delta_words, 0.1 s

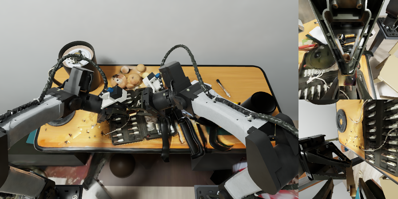R -48 661 338, -84 54 -1, 54 84 -1, 41. L -80 679 338, 88 48 -1, 0 -2 -100, 27. Camera 826, 0 87 49, 100 0 0

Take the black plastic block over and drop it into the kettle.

R right 2 down 6 away 2 cw 1 close 13 L right 0 tipaway 0 close 7
